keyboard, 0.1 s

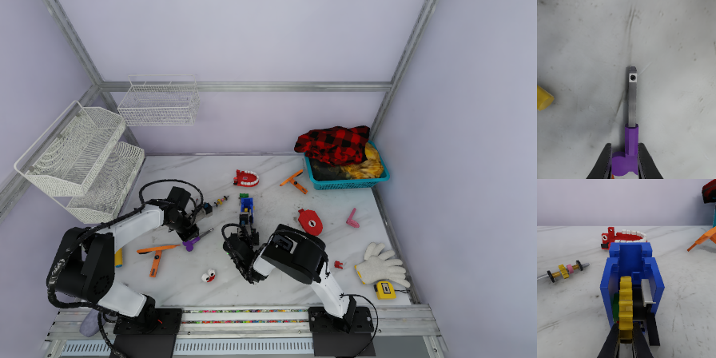R -85 828 432, -4 26 97, 100 0 4, 11. L -280 831 390, 17 97 15, 66 0 -75, 22. Camera 883, 0 79 62, 100 -1 0

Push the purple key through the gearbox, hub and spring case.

R> x11 L> a4 r1 s4
